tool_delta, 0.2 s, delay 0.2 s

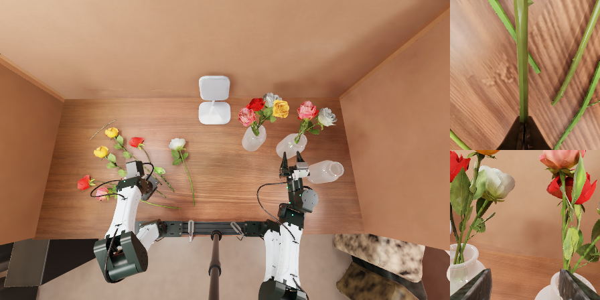R 296 719 163, -3 1 100, 99 -13 3, 49. L -308 942 42, -1 100 2, 55 -1 83, 4. Camera 998, 4 97 24, 100 -4 0

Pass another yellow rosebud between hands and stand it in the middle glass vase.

R502434471512499505501 L517593461465525540496
